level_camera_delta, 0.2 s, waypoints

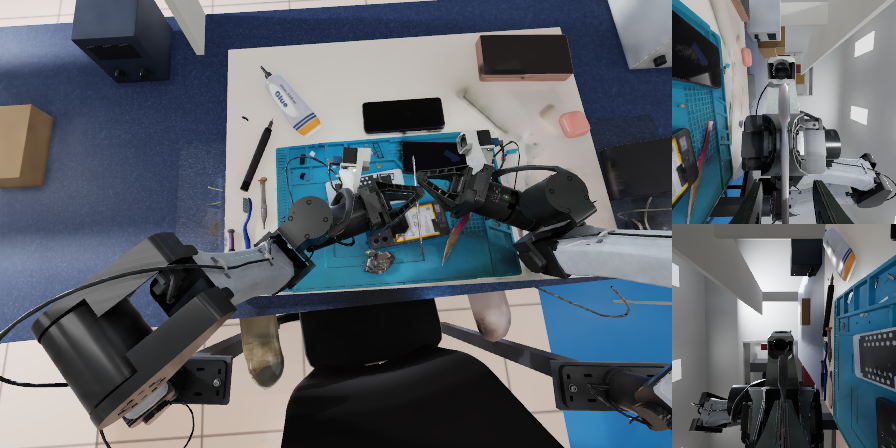R 141 482 185, -94 -1 34, -1 100 0, 4. L 123 478 151, 94 0 34, 0 -100 0, 37. Camera 608, -1 98 22, 100 1 0

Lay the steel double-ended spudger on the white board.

R500500500500500500496 L500500499500500500463
